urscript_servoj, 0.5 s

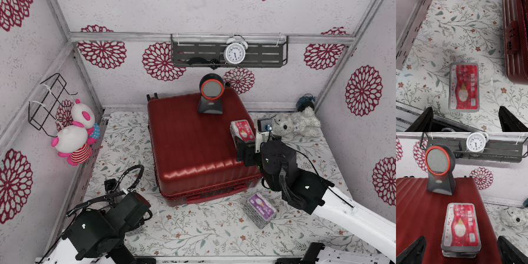R joints 48 67 61 -14 35 11, 311 -99 330, 95 18 -26, 19 -98 2, 88. L joints -43 36 48 -83 -30 -55, 132 296 180, 56 18 -81, 30 -95 0, 79. Camera -121 77 879, 64 -2 -77, -1 -100 1
servoj([0.8338, 1.1714, 1.0638, -0.2381, 0.6173, 0.1980]) # right
rq_move(13) # right
servoj([-0.7444, 0.6326, 0.8316, -1.4454, -0.5270, -0.9672]) # left
rq_move(38) # left

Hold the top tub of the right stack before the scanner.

servoj([0.7976, 1.2227, 1.0202, -0.0991, 0.5762, 0.1800]) # right
rq_move(35) # left
